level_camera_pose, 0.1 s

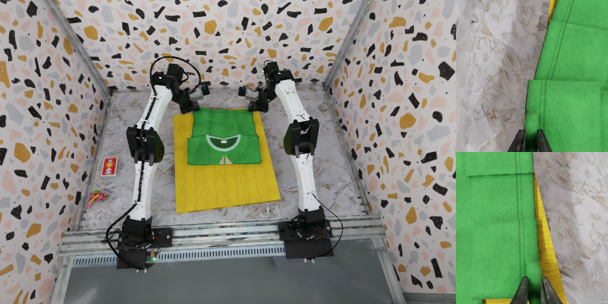R 106 851 701, -51 85 11, 10 -7 99, 12. L -135 844 700, 48 85 24, 27 12 -96, 12. Camera 960, 0 87 49, 100 -1 0
R527713425449585511510493599012 L466711425548585524527512404012

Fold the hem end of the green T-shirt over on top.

R527711426449585513511491599000 L466711425548585524527512404000
